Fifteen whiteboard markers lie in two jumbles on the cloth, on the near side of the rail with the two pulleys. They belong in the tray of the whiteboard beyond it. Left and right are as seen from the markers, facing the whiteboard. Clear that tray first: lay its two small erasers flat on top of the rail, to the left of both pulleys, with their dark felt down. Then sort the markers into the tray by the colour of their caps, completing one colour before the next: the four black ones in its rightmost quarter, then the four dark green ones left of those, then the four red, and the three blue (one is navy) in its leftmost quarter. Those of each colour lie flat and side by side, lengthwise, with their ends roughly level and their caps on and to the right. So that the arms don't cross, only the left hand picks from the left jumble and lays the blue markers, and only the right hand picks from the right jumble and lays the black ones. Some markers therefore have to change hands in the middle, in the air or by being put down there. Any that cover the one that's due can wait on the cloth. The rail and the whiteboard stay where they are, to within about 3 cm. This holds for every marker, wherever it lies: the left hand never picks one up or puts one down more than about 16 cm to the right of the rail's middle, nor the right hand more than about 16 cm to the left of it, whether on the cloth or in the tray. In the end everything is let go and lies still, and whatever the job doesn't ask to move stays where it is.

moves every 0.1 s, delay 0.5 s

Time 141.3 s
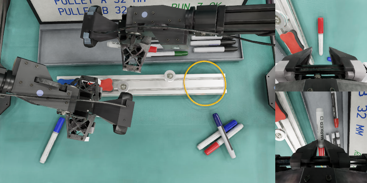C579 R492650316499598519513481597012 L465654268500600499483499401045

R487526516501494503490
R492527513501496502490
R495521508
R497517505
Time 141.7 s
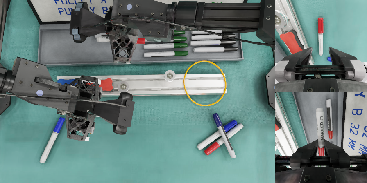C579 R488655321499598520506480598012 L465654268500600499483499401045

R497509503
R499511503
R500512503
R501513503
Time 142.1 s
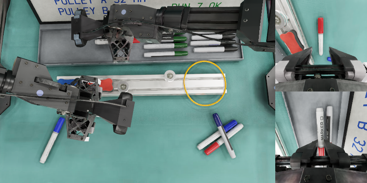C579 R485667326497598521500479598012 L465654268500600499483499401045

R501512503
R501511503
R499506503500501500490
R498502503500501501490
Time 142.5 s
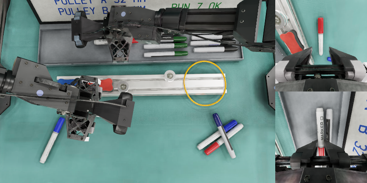C579 R484667326495597522499478598012 L465654268500600499483499401045

R498501503500501502514 L500515500501500501485
R498500502500501502512 L499530499501500502485
R498500503500500501510 L498527499500500502490
R499498499 L498521499
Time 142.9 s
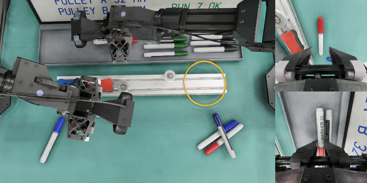C579 R483667326495597522499478598012 L465654268500600499483499401045

R499494497 L498519499
R500485495 L498519499
R500475493 L498516499
R502462491499496502512 L498512499
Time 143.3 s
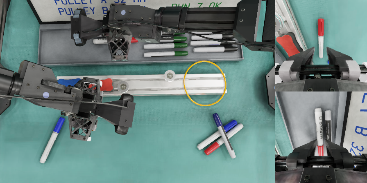C579 R483666328494597523500477597022 L465661268499600500483499401030

R502449488499491504511 L498510499
R500450489500492505507 L498507499
R508459482499488504513 L498505499
R517468474498484503513 L497504499
